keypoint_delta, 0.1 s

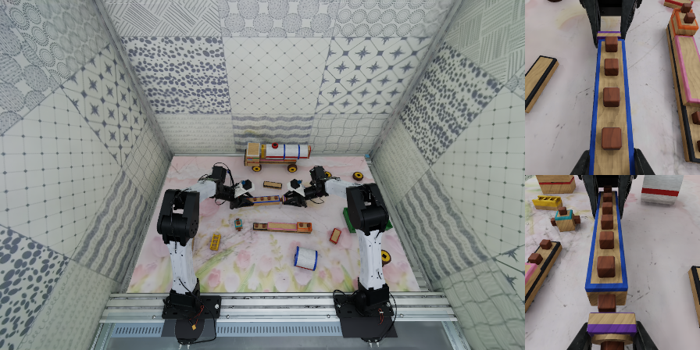R 112 842 534, -92 39 -6, -6 1 100, 30. L -51 826 517, 84 54 6, 8 -1 -100, 31. Camera 894, 0 78 63, 100 0 0

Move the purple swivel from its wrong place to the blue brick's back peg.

R499496502498499530501497470 L500500500498500531502500469
